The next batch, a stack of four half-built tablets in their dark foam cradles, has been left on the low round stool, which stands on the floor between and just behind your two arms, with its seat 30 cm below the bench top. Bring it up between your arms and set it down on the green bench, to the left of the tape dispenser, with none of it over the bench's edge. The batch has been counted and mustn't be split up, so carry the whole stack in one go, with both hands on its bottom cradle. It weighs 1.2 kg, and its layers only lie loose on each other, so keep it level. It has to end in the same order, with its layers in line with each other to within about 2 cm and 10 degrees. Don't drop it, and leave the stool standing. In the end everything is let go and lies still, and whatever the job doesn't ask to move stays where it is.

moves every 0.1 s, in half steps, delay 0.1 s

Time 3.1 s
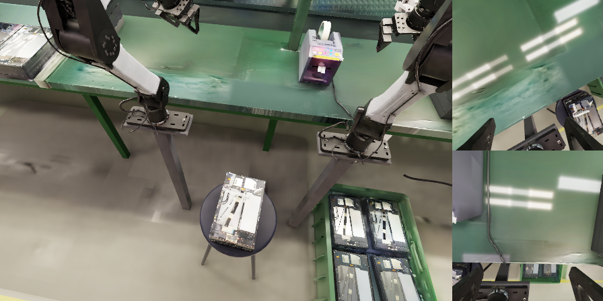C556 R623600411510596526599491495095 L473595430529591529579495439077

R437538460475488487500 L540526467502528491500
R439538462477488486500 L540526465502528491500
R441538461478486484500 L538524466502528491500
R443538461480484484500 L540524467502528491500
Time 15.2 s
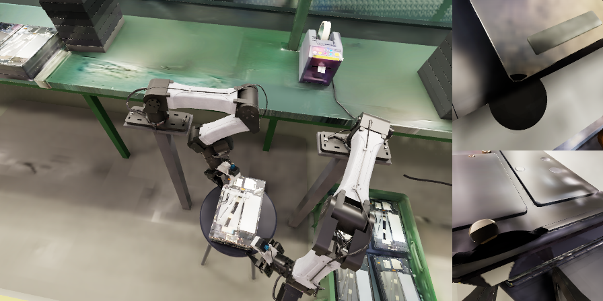C556 R525720301431548554559494581058 L504718358543577453433493426045

R504500528512502491500 L516492487493502495500
R507500531512502489500 L514492487493502495500
R506500529512502489500 L514492487493502495500
R503500526512502491500 L516492487493502495500
R503502522509504492500 L516492487493502495500
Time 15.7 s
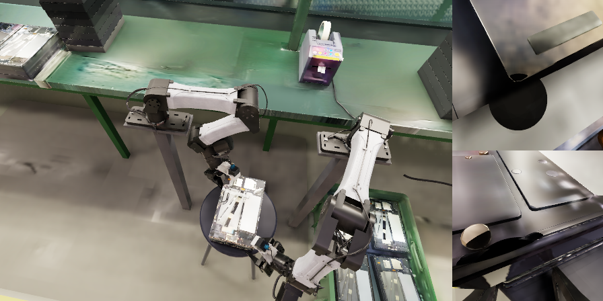C556 R525719302431548554558492581057 L504718358543577453433493426045

R503502524509504494500 L516492487493502495500
R505502525509504494500 L516492487493502495500
R505502523509504494500 L516492487493502495500
R505502523509502494500 L514492487493502495500
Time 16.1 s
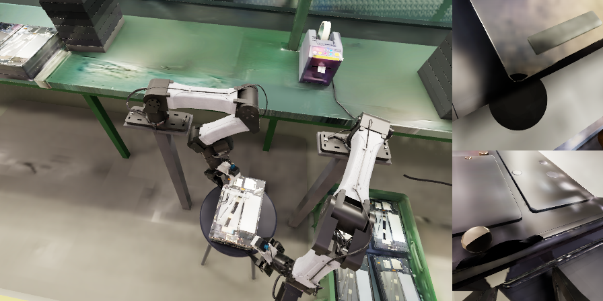C556 R525719302431548554558492581057 L504718358543577453433493426045

R505502523509502494500 L516492487493502495500
R502504520507502496500 L516490487493502495500
R502504518505502497500 L516492487493502495500
R502504520507502496500 L516492487493502495500
R504504520507502496500 L516492487493502495500
R502504520507502496500 L516492487493502495500
R503504522507502496500 L516492487493502495500
R504504520507502496500 L516492487493502495500
R505504522507502496500 L516492487493502495500
R502504520507502496500 L516492487493502495500
R505504522507502496500 L516492487493502495500
R504490546519504494500 L519472465483514489500
R501476571531506493500 L523454444472524481500
R492450571536508495500 L532430438466534476500
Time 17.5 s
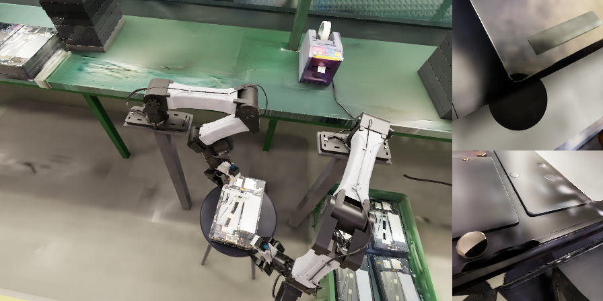C556 R526719302432548555558490581057 L504718358543577453433493426045

R485424573540512498500 L541406434459542472500
R485412575540516496500 L543394440460544474500
R485402577540520498500 L545386444455548473500
R486392568537516502500 L554376438454548467500
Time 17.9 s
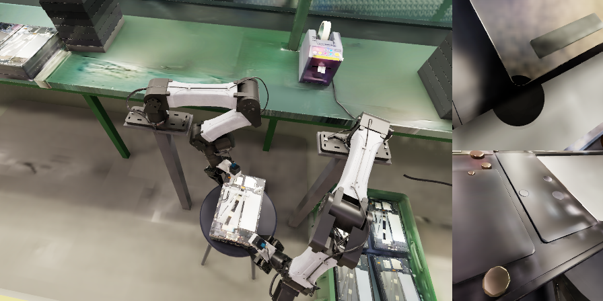C556 R525718305437551559561485578057 L504716361540579454433491427044

R486384562536514507500 L559370430451550463500
R486394558534508507500 L552382424451546463500
R485390554535502509500 L545378423450542466500
R485386554535498511500 L542376426452538467500
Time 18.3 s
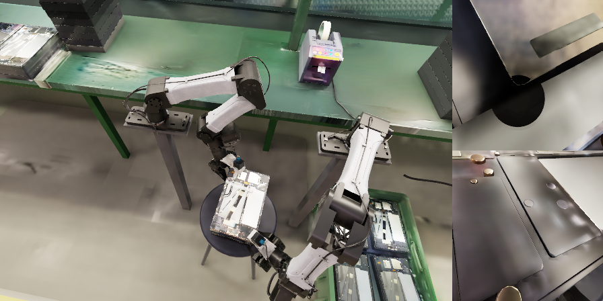C556 R526712306443552563566483573057 L507710363538579452429492430044

R487376554535494513500 L542364426452534467500
R484390552535494513500 L539378422452534467500
R488388550536492515500 L539380422452532467500
R490386549536490515500 L539378424453530469500
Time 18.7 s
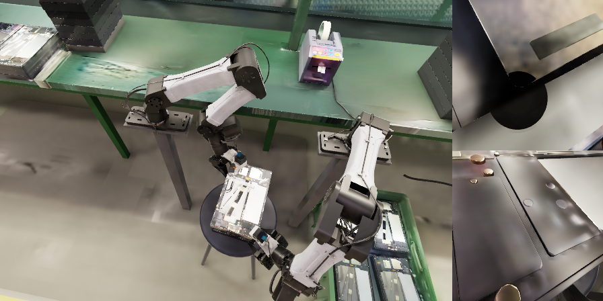C556 R527704306443552563566483573057 L508703363538579452429492430044

R496374550538488517500 L544366425455528469500
R490386549538490517500 L544376425454530467500
R490388549539488518500 L544378427456528466500
R490384549539484520500 L543380430457528468500
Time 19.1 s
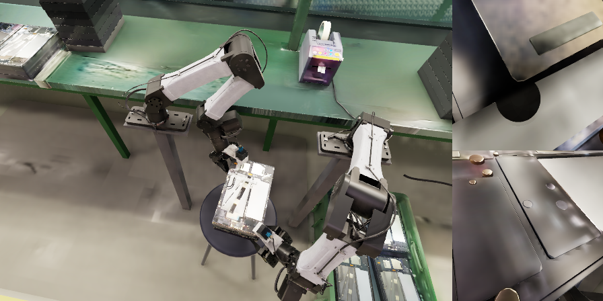C556 R528698307442552562565484574057 L509696364539579452430492429044

R495370552542480524500 L543366432458524466500
R488380550542482524500 L545378431458526466500
R486382548542482526500 L539382433458526466500
R486380550542480526500 L536382435459526468500
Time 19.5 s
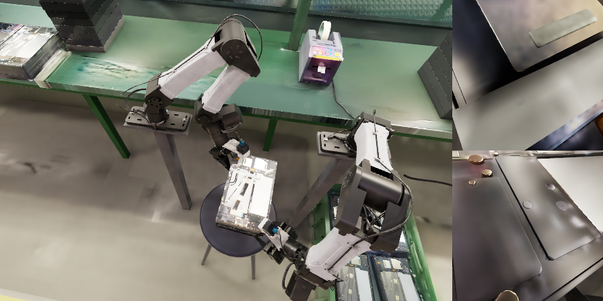C556 R531691308439551560563484576057 L509689364541578453432492427043

R489366555545478527500 L534366440458524466500
R490356557545478527500 L532356438458526466500
R488356558545478527500 L528356437456528466500
R486358558542480526500 L526358437456530466500
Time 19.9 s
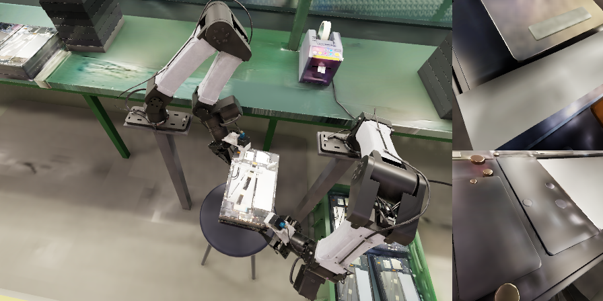C556 R533683310435548559560485579057 L509680366544577454436492424043

R486358560541480522500 L523356436454532465500
R484356561539484520500 L524354438453534463500
R482354561539486520500 L526350437451536461500
R478374552537486523500 L525372432451538463500
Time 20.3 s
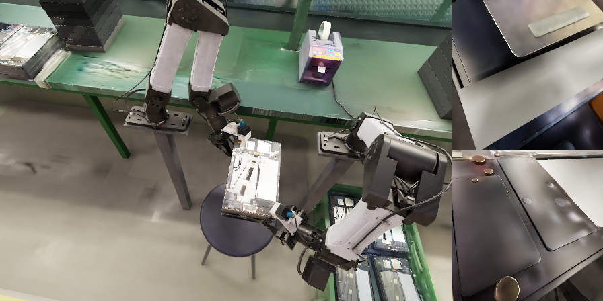C556 R535673314432547557557484581057 L509670368547577456439493421043

R476374552537488523500 L525370433451538461500
R475370554536486525500 L528364437451538461500
R474378552536488525500 L527370435451538461500
R474372552536486525500 L526366437451538461500
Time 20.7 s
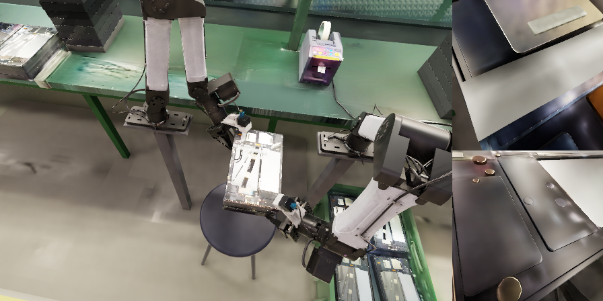C556 R536666317432547556555483582057 L510663371549575456440493420043

R470370551535486530500 L526362439451538463500
R472380551536488527500 L528370437453538463500
R472374551537486529500 L527364441455536462500
R470370551536486533500 L525362444456536464500
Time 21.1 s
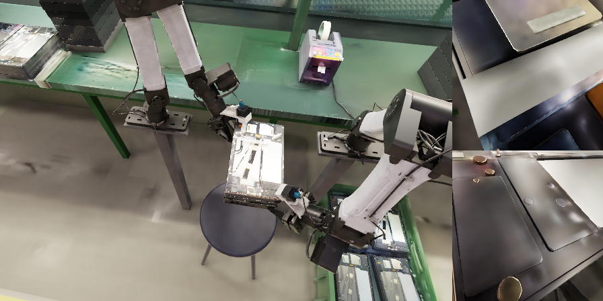C556 R537660320431548555554484582057 L509657374550575456441493419043

R474378550536486533500 L529368441455536462500
R472372551536486535500 L527364443456534464500
R467368550535488540500 L523360444456534464500
R467374546535488540500 L523368442455534462500
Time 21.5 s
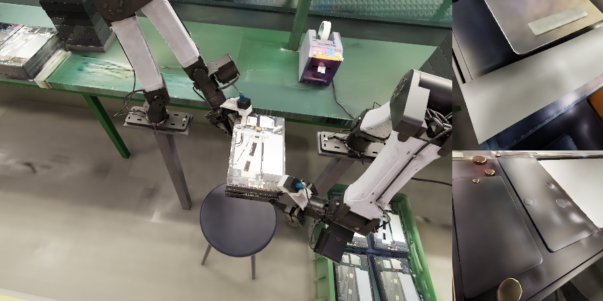C556 R537654324430548553553483583057 L509651377550576458443492418043

R465368548533488542500 L521362445453534463500
R464364552532490544500 L518360447454534465500
R463372547532490544500 L520366441453534463500
R463368549533492548500 L520364447453532463500
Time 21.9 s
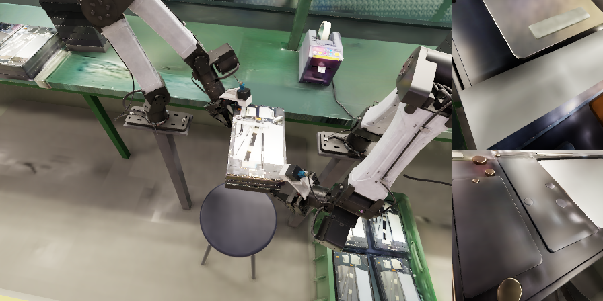C556 R537648328429548552551484584057 L508645381549577459444492418043

R460366553531496553500 L516368452452532465500
R460360574528500553500 L519360474450528466500
R464368561528500553500 L521370463451528461500
R463368567526504554500 L520372469449526464500
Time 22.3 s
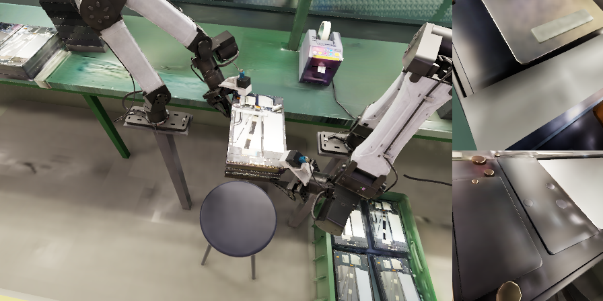C556 R537643335428547551550484585057 L507639387547578460445491417043

R461378549526506554500 L520384451447526462500
R461370565520512557500 L524380468445524462500
R458364574516518558500 L527378482445522462500
R462370563516520558500 L528384470445520460500
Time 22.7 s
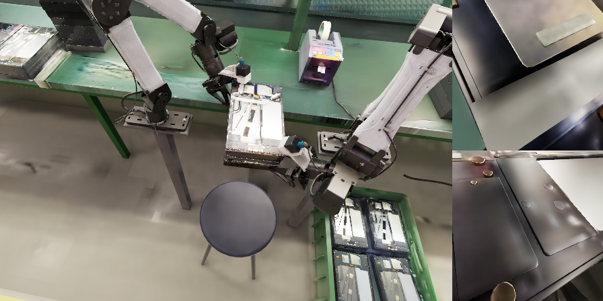C556 R536640343427547550549485586057 L506635395545579459444489418042

R463368565514524556500 L529384473447516460500
R463378547512522557500 L525392452445514462500
R463376565506526560500 L524396470442514467500
R465378579504530558500 L527400484443512471500
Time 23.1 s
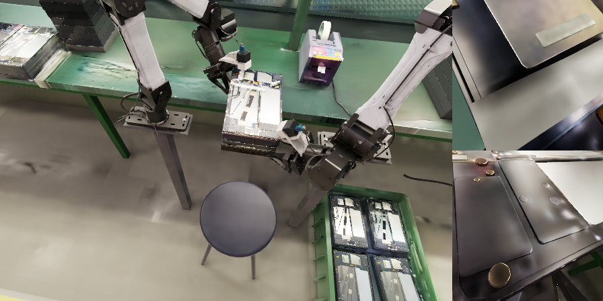C556 R534635351427544552551485585057 L507631404544579457441490420042

R464378591500532559500 L526402497443512473500
R464380573498530560500 L521406475443510473500
R451388568496532560500 L516418470442510477500
R438396566492534559500 L512432469441514484500
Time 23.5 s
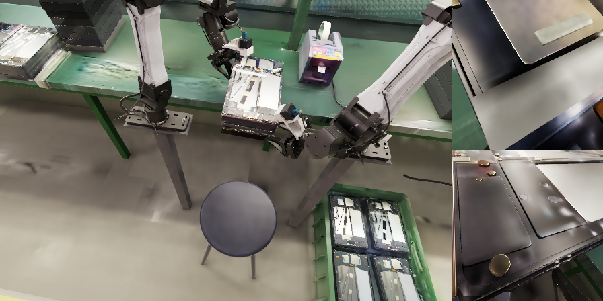C556 R534634363429543556555483582057 L509629418544578456437492423042

R428402576490538559500 L511442483442516488500
R433400563492534561500 L511438465445514489500
R426404556491530563500 L506448458443512493500
R417408554489526566500 L499458455444512497500
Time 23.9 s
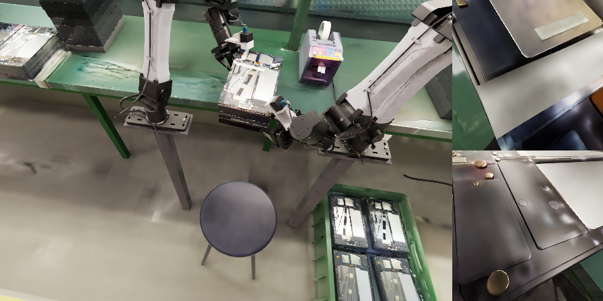C556 R532638374437547562561481577057 L512632430543576452430494429042

R409416564489526564500 L499472467443512500500
R409404552492524567500 L497466456445510501500
R408378531497522574500 L490450435447506501500
R417372522501520573500 L486440421449502502500
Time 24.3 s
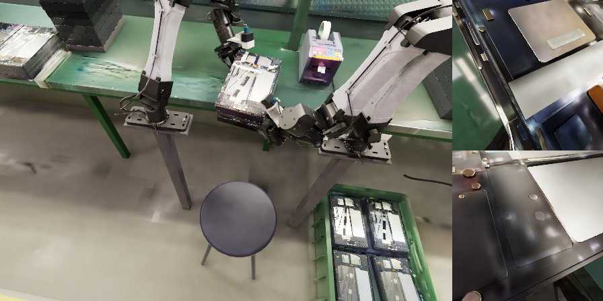C556 R530644380442553562564482575058 L513637437540574447426493433042

R500500500500500500500 L500500500500500500500
R500500500 L500500500
hold
R498496500 L499496494
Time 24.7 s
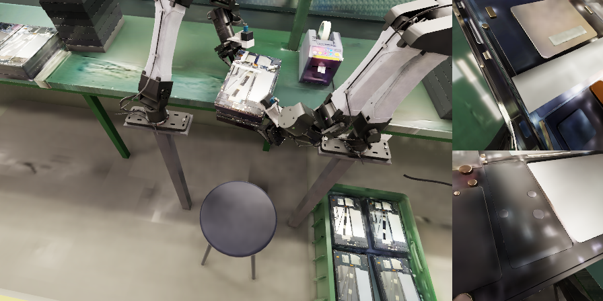C556 R530645380442554561563482575057 L513637438541575447425494434041

R496492499 L498494490
R492484500502502510500 L495490485490500500514
R490484500502502510500 L494488481488500500500
R490484500502502510500 L494488481488500500494
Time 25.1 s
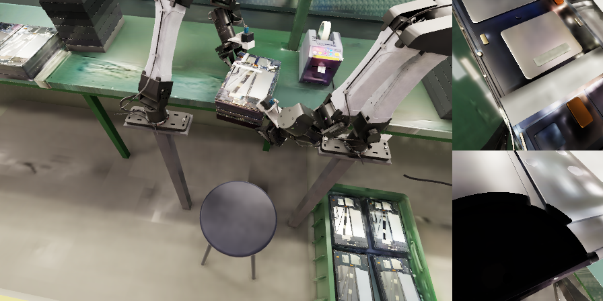C556 R531646380443555561562481576057 L514638440541576450425497434050

R492486500502502508500 L492488481488498502492
R494486499502502508500 L492490483490500502492
R494486499501502506500 L493490485490500502500
R494488501501502506500 L493490485490500502500
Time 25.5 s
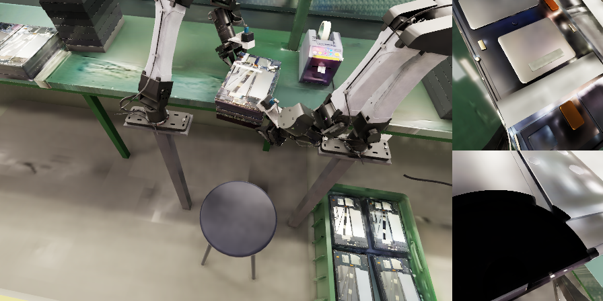C556 R531646380443555561563481576057 L514637439541576449425496434045

R494488501501502506500 L493490485490498502500
R492488500499502506500 L495492485490498502500
R492488500499502506500 L495492485490498502500
R490488500499502506500 L497492486492500502500
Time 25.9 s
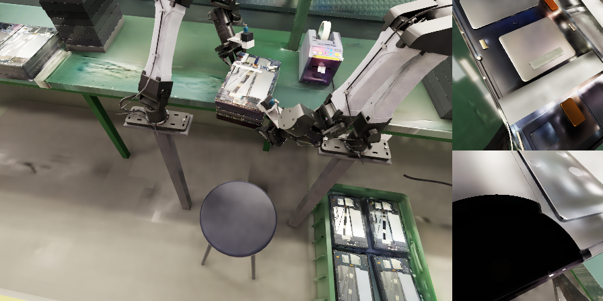C556 R531646380443555562562480575057 L514637439541575448425496434043

R490490500500502508500 L498494488492500502500
R490490500499502506500 L500494490
R490490500497502507500 L501496494
R490492500499502506500 L501498496
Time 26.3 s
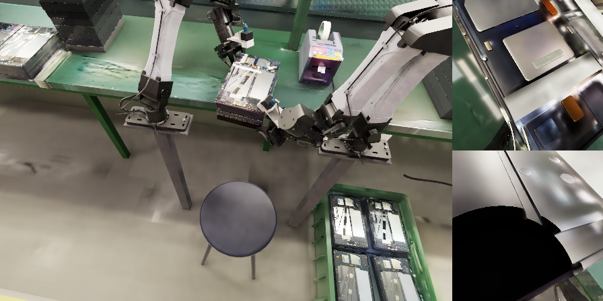C556 R531646380443554562563480575057 L513636438541574447425493434042

R490492500499500506500
R490492500
R492494500 L504502499
R492494500
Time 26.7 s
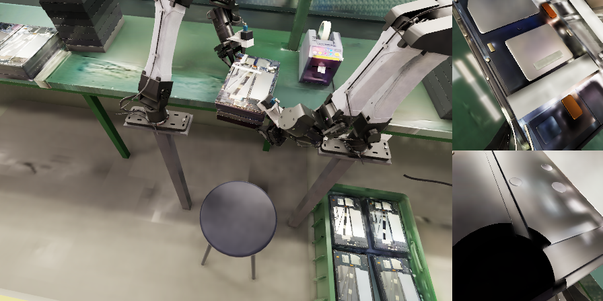C556 R531645380443554562564481575057 L513636437540574446425492434042

R494498499
R496500499
R500504498
R500506498
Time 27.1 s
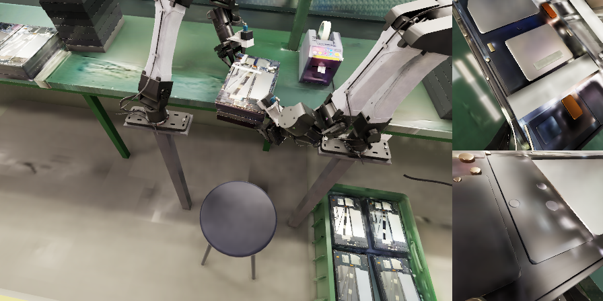C556 R530644381442552563565482574057 L513636437540574446425492434042

R500506498
R501506496 L501498514502500500527
R501506494496498499500 L497494525502500500527
R502506491494496501500 L493486546506500499515
R504506489494496501500 L487484572516500499500
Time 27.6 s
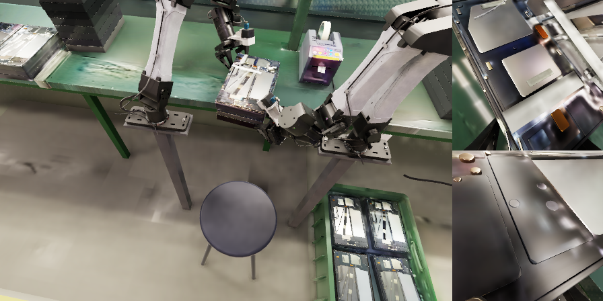C556 R530644381442552563565483574057 L514634435540570441425487435068

R503506487492494502500 L483464577518500498500
R505508485492494502500 L479446578518500500500
R505508485492494502500 L478462562518500500500
R505508483492494502500 L476464550517498503500
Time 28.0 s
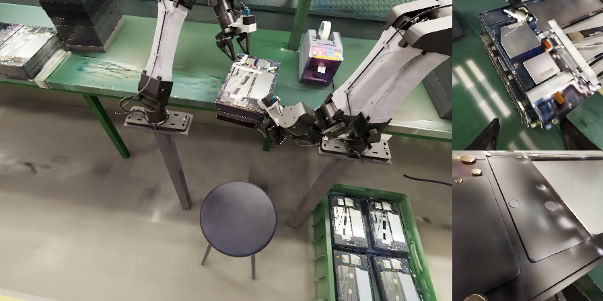C556 R530644381442552563565484574057 L515625442542569441425490435068

R507508482492492502500 L473470538515494505500
R506510480492492502500 L476464544519492504500
R507510482492492500500 L474460542519492504500
R507512482492492500500 L472468534517492505500
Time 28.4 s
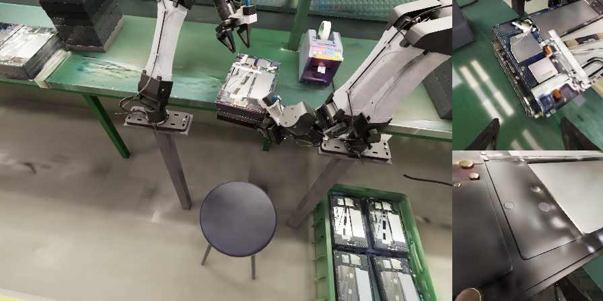C556 R530643381441551562566485574057 L515620444543570443425492434068

R507512482492492500500 L471464528515490505500
R506512480491492498500 L470462523514490507500
R507514482493492497500 L470462523514488507500
R507514486495494495500 L470462523514488507500
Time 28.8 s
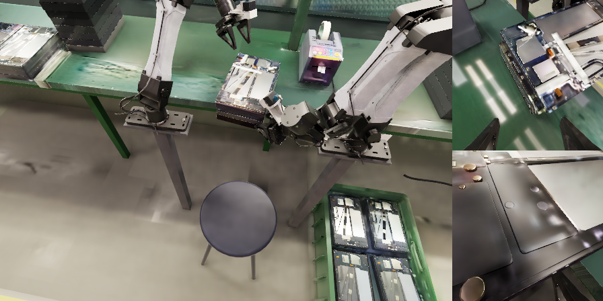C556 R530643380439551561565488575057 L515617445546570445427494432068

R508514490497496495500 L468462523514488507500
R507510494 L470464525514488507500
R505506497 L470466525514488507500
R506504501 L470472523514490507500
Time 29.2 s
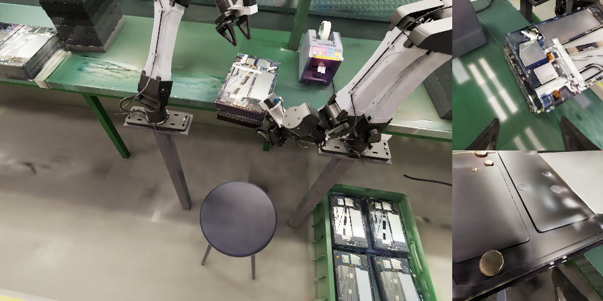C556 R530644378438553558563490577057 L515614445547571447429495429068

R504502501 L470476523514492507500
L470480523514494507500
L470484523512494508500
L470484523511494506500
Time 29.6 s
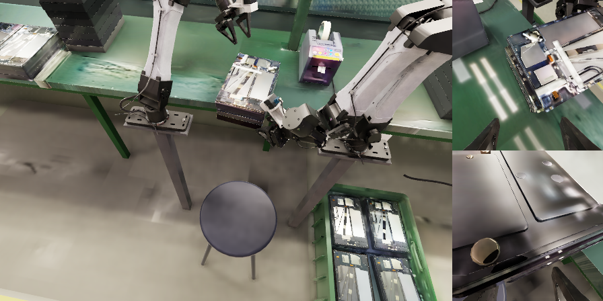C556 R531645378439554558563489577057 L515613446548571448430495429068

L470484523512494508500
L473486518512496508500
L480492510510500508500
L486500503506502507500
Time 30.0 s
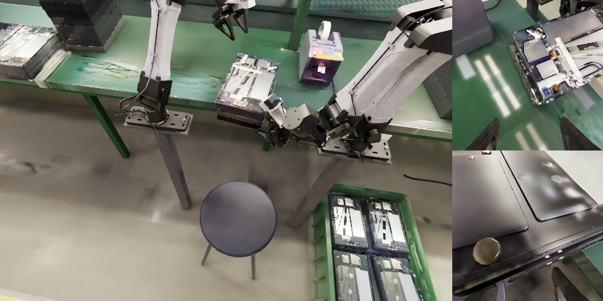C556 R531645378439554558563489577057 L513610448550573453432498426068

L492506500
L494508499
L498506498
L498504498
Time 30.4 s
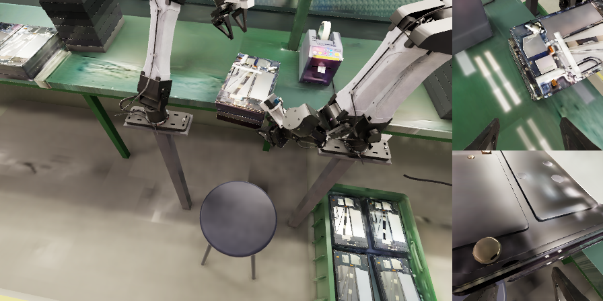C556 R531645378439554558563489577057 L512610449547575454432498427068

L500504498
L499502496
L499502496
L500502498
L500502498
L499502496
L501502496
L501502496
L501502496
R498498509501500504500 L499502496
R493496518499502504500 L499502496
R498490537505508505500
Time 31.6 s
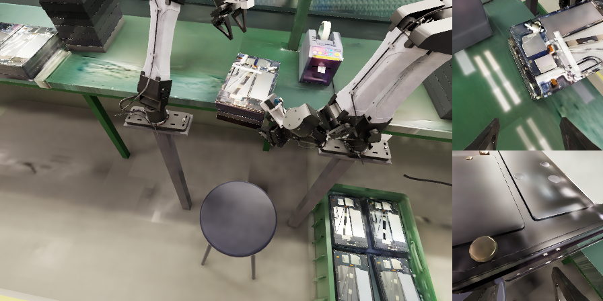C556 R531645378439553559563489576057 L512610449547575454432498427068

R499484553509514506500
R500484559511514504500
R506478576513522505500
R507478584515524505500
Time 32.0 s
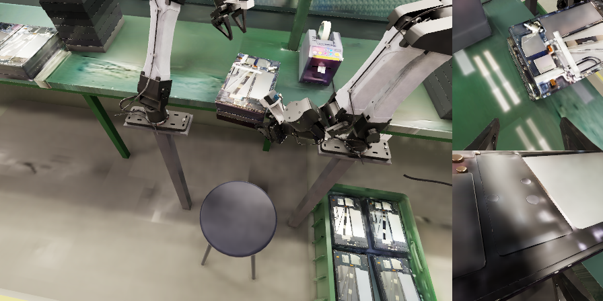C556 R530644382438552558563491577057 L511611448547575454432498427068

R507478584515524505500
R507478580515522505500
R504476579513520505500
R502476577513518505500
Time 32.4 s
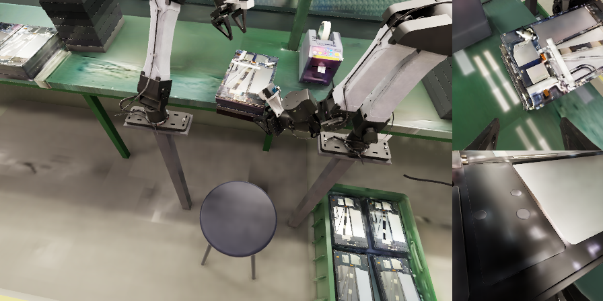C556 R530644389439552560566491575057 L511611448547575454432498427068

R499474576513518505500
R498472576514518507500
R496470578514518507500
R492468581514518509500
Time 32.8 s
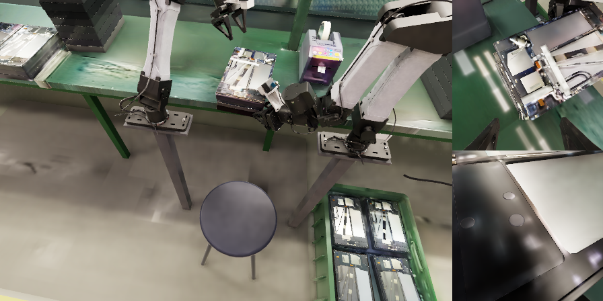C556 R530644394439552560566490575057 L512610448547575454432498427068

R491464584514518509500
R489464584514518509500
R489460584515518511500
R487460584515518511500
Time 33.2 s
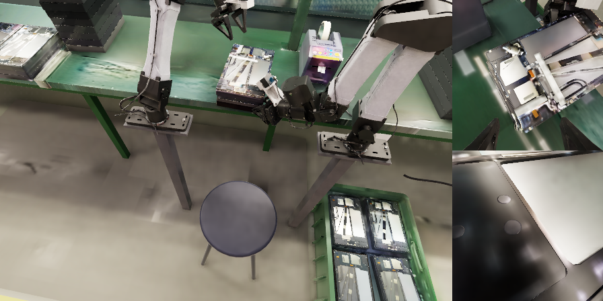C556 R529644400440552560566489575057 L512610448547575454432498427068

R485460585515518511500
R485458587515518513500
R485454593515518513500
R484452591517516513500
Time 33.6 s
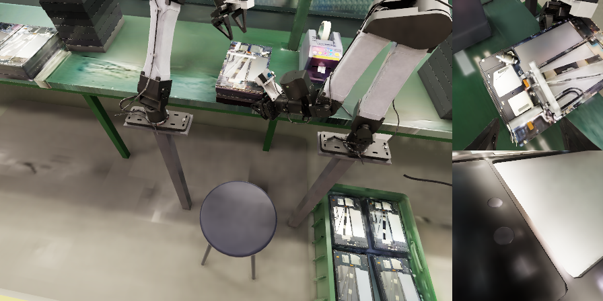C556 R528645405440553560566490574058 L512610448547575454432498427068

R484452591517516513500
R485464564513510512500
R483476538508504509500
R483488518503498505500
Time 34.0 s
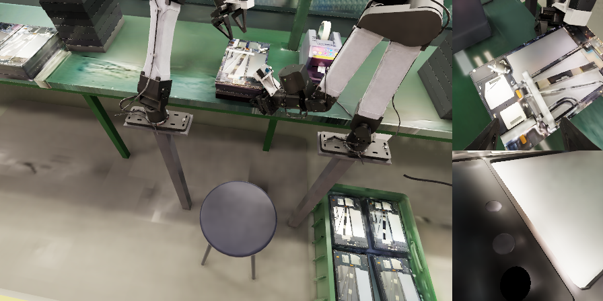C556 R528645410440553560566489575058 L512610448547575454432498427068

R480500504498492502500
R481496486498492502500
R481492469499494504500
R482482455499494504500
R486472442497494505500
R488452451497496505500
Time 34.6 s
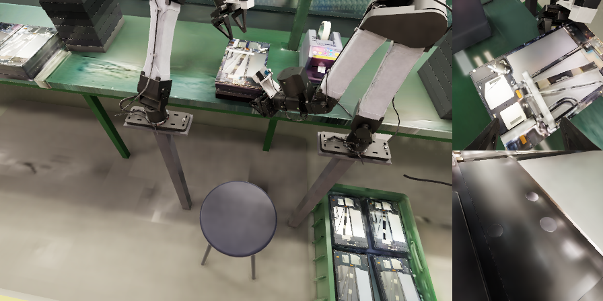C556 R527644406441554560565488575057 L512610448547575454432498427068

R489444466497498505500
R487442478497498507500
R490464490
R491472496
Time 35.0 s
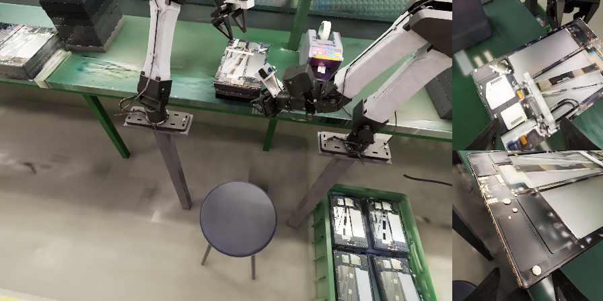C556 R527636400438552559564490576057 L512610448547575454432498427068

R491476498
R491472498
R487470499
R489474498
